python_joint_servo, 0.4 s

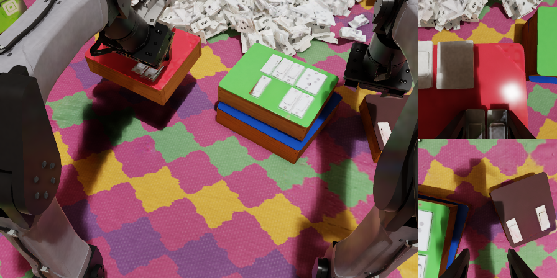R joints -12 92 77 -56 7 6, 347 -289 149, 27 -18 -95, -34 -94 8, 45. L joints -10 95 83 -51 11 15, 394 100 183, 41 -24 -88, -47 -88 2, 46. Camera -124 -3 710, 54 1 -84, 1 -100 0
right.servo_j([-0.210, 1.611, 1.340, -0.977, 0.130, 0.101])
right.gripper.move(0.045)
left.servo_j([-0.166, 1.651, 1.445, -0.883, 0.186, 0.266])
left.gripper.move(0.046)

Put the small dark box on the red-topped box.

right.servo_j([-0.403, 1.622, 1.316, -0.893, -0.070, -0.237])
right.gripper.move(0.046)
left.servo_j([-0.341, 1.669, 1.525, -0.910, 0.088, 0.120])
left.gripper.move(0.001)
